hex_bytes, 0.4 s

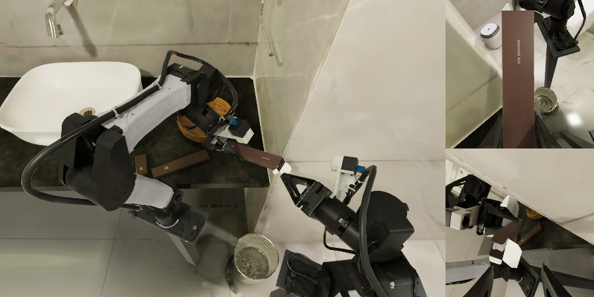R 149 484 242, -59 21 78, 53 83 17, 50. L 48 508 339, 72 59 -35, -56 22 -80, 32. Camera 705, 0 83 56, 100 0 0

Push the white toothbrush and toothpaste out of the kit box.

7B781B86174A83D97B7538037F77F48037F0815D2A
